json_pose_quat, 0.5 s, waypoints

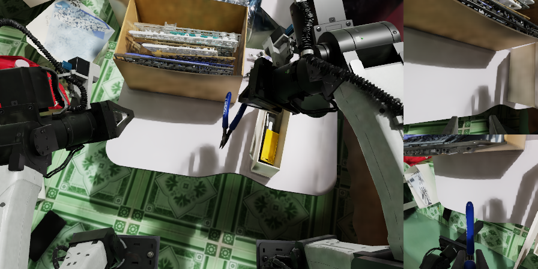R 294 -66 242, 13 54 -83, -10 -83 -55, 10. L 267 175 208, 50 -47 -73, -4 -85 52, 29. Camera 56 -2 729, 32 3 -95, 3 -100 -2
{"right": {"position": [0.294, -0.066, 0.242], "rotation": [0.284, -0.955, 0.065, -0.051], "gripper": 0.010}, "left": {"position": [0.267, 0.175, 0.208], "rotation": [0.266, 0.927, 0.050, 0.258], "gripper": 0.029}}

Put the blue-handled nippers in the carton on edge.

{"right": {"position": [0.303, -0.158, 0.262], "rotation": [0.150, -0.982, 0.107, -0.047], "gripper": 0.000}, "left": {"position": [0.204, 0.305, 0.251], "rotation": [0.065, 0.952, -0.014, 0.300], "gripper": 0.030}}
